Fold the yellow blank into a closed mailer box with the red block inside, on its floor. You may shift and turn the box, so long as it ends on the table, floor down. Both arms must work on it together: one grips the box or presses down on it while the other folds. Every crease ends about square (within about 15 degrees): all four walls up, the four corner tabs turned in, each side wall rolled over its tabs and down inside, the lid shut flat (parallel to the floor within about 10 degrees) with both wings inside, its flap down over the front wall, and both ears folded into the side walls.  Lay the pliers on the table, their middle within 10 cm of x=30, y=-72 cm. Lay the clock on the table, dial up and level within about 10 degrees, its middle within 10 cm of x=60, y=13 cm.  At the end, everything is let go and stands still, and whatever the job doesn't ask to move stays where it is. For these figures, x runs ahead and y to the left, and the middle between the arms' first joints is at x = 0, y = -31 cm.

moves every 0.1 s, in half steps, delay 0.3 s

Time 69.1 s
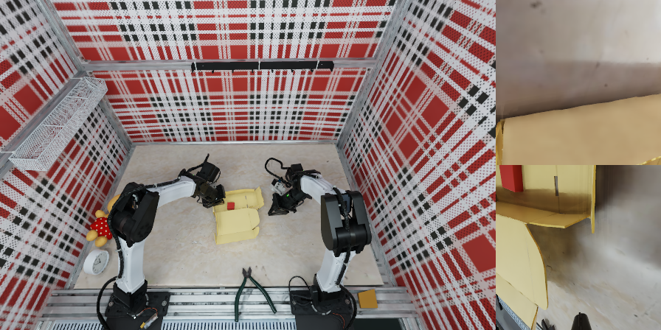C551 R510704358439578489576562517000 L467714373539590519588457521000

R470466489500500492500 L500518497
R487458491501504474500 L500518497
R494450495508506461500 L500518497
R491456489507504456500 L500518497
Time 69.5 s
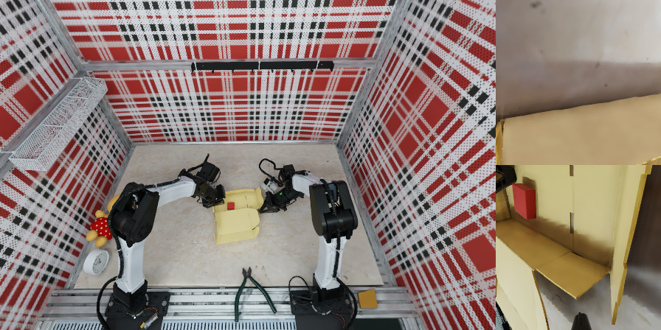C551 R501706360434574487572567518000 L467714373539590519588457521000

R491472484504504450500 L500518497
R492488482500504455500 L500518497
R493494481500504457500 L500518497
R498494482500504467500 L500518497
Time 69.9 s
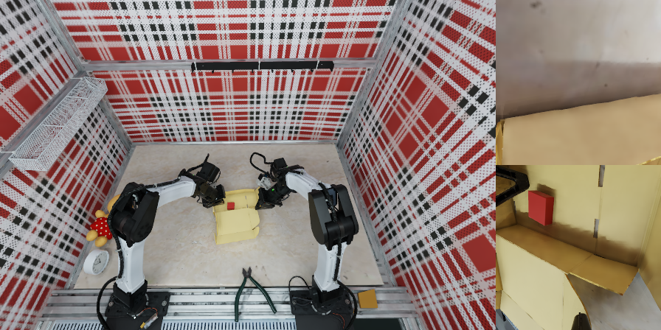C551 R496700361447585493582553523000 L467714373539590519588457521000

R502494486500504473500 L500518497
R505498486499504477500 L500518497
R505502486499502480500 L500518497
R505504483496500486500 L500518497
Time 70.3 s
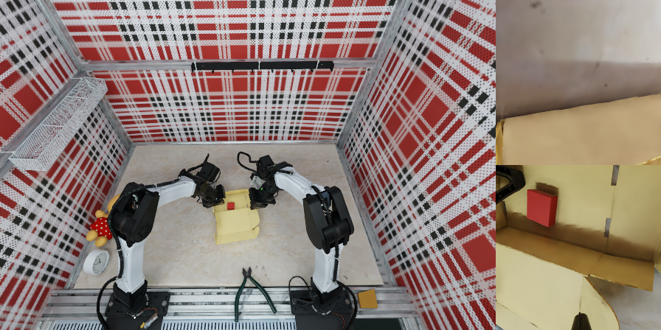C551 R492699359461592495589539524000 L467714373539590519588457521000

R505502483497498492500 L500518497
R519500488496500496500 L500518497
R532498494494500500500 L500518497
R529498494 L500518497
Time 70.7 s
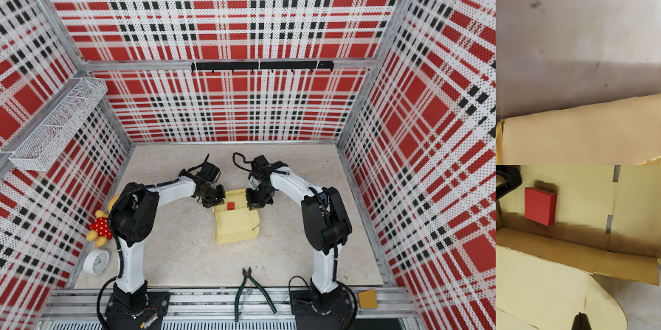C551 R491699358465594495591535524000 L467714373539590519588457521000

R522498490 L500518497
R512498484496496499500 L500518497
R506498481494496500500 L500518497
R506498481494496500500 L500518497
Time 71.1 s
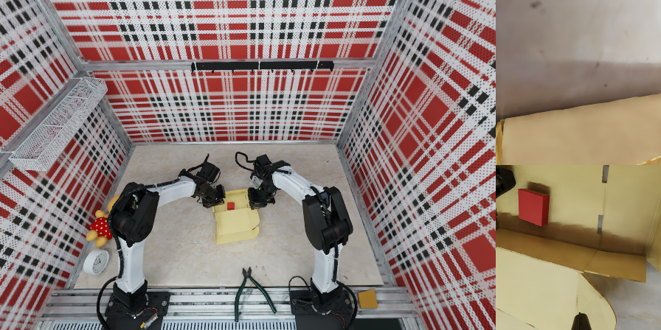C551 R494699360465594495591535522000 L467714373539590519588457521000

R506498481496496499500 L500518497
R505498483 L500518497
R503498487 L500518497
R504496493 L500518497
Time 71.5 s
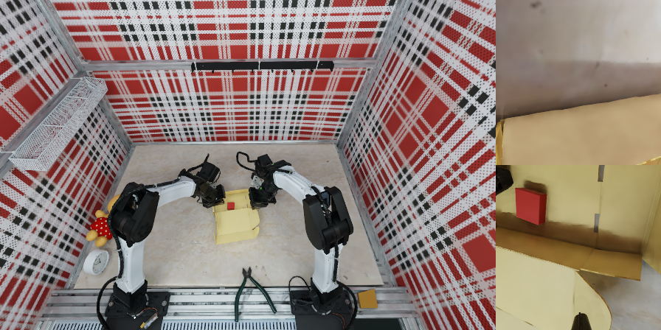C551 R494699359465593494591535523000 L467714373539590519588457521000

R501496496 L500518497
L500518497
L500518497
L500518497
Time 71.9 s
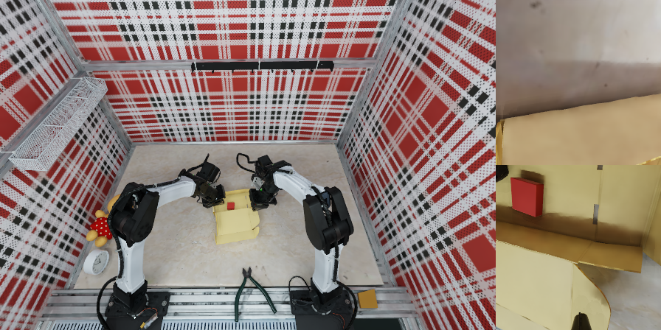C551 R495699358466594493591535523000 L467714373539590519588457521000

L500518497
L500518497
R528524514506500487500 L500518497
R553546528511500472500 L500518497
R545568537511500470500 L500518497
R528580549511502472500 L500518497
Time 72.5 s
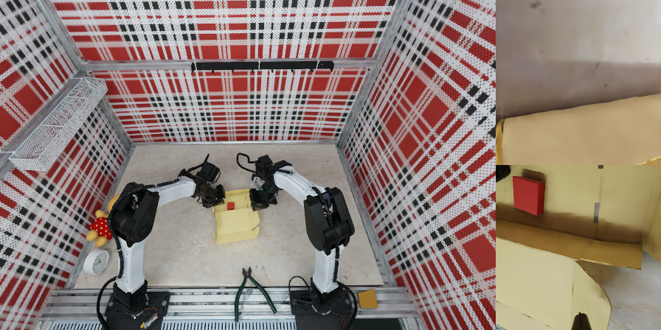C551 R495699357466594493591535523000 L467714373539590519588457521000

R509574556504500480500 L500518497
R502558558499500486500 L500518497
R490530569501502493500 L500518497
R480512573502502494500 L500518497
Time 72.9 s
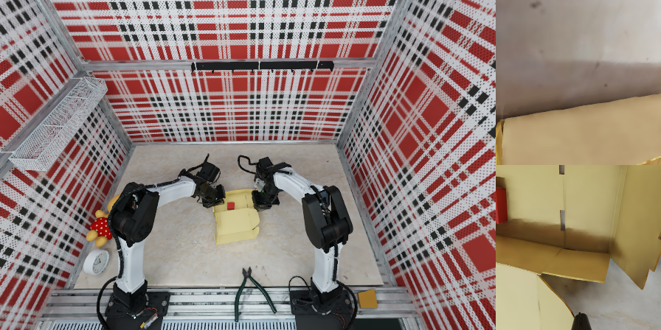C551 R500708360477597495594524524000 L467714373539590519588457521000

R470512564501502496500 L500518497
R462520552498502493500 L500518497
R465526533495502493500 L500518497
R467524522495502493500 L500518497
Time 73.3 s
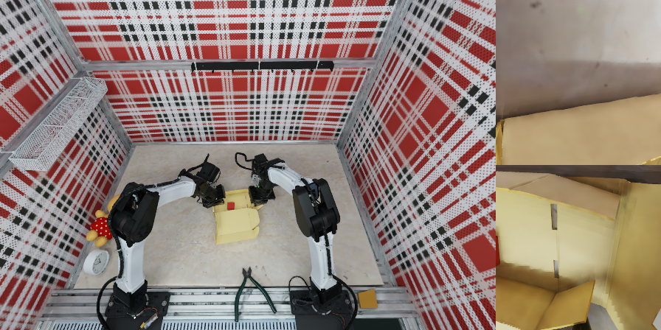C551 R495709372476597498594524525000 L467714373539590519588457521000

R479524508494502492500 L500518497
R489522503494502492500 L500518497
R499508501497504492500 L500518497
R503492500498504493500 L500518497
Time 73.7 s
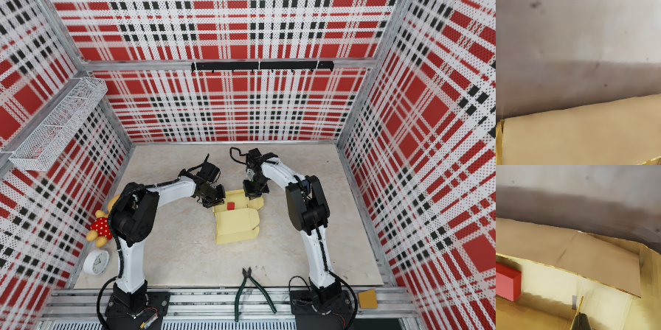C551 R490709376476597498594524526000 L467714373539590519588457521000

R505460512504506496500 L500518497
R504428525510506501500 L500518497
R467450549522510514500 L500518497
R433484561530514527500 L500518497
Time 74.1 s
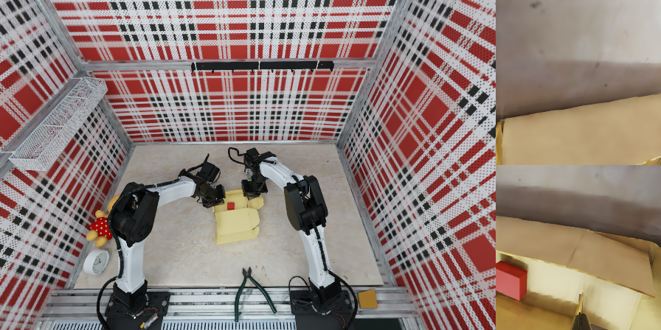C551 R490707376477597497594523525000 L467714373539590519588457521000

R442534544522510520500 L500518497
R459568531512506511500 L500518497
R475554531504502504500 L500518497
R484538542501502501500 L500518497
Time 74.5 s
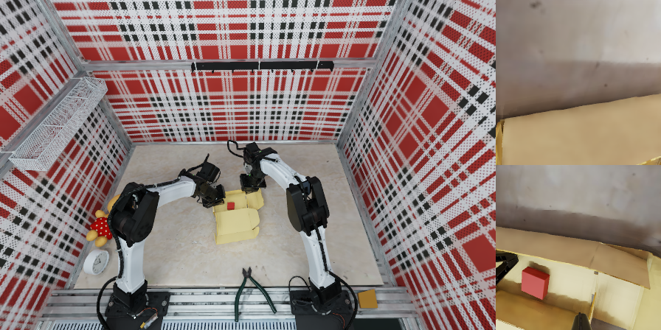C551 R485703381470595506593528524000 L467714373539590519588457521000

R486530546 L500518497
R486522543 L500518497
R492522525 L500518497
R498528511 L500518497
